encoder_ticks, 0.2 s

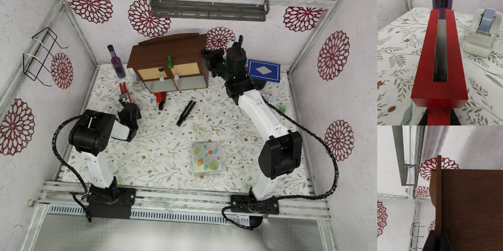R joints 21 104 93 -2 -15 77, 506 -56 350, 79 59 -17, -1 -26 -96, 6. L joints -9 113 37 46 -29 -14, 437 309 31, 83 34 -43, 37 -93 -1, 14. Camera -122 -21 935, 46 1 -89, 5 -100 1
2282,3226,3107,2028,1874,2919,6,1943,3329,2465,2568,1717,1884,14

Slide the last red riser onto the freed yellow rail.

2282,3226,3107,2028,1874,2919,0,1944,3330,2471,2577,1717,1886,1
